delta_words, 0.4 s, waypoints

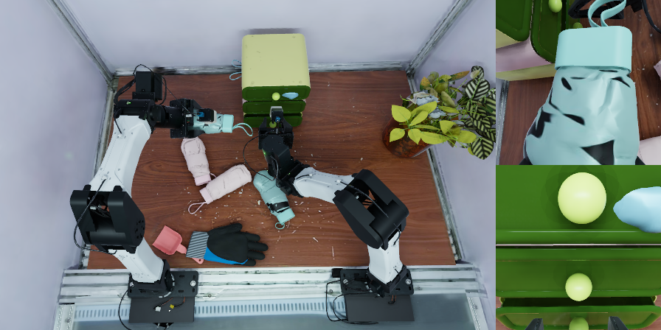R 67 810 453, -1 27 96, 100 0 1, 46. L -145 741 416, 61 73 31, 0 39 -92, 50. Camera 927, -2 93 35, 100 2 0

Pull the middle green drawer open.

R down 1 away 38 tipaway 0 close 1 L close 33
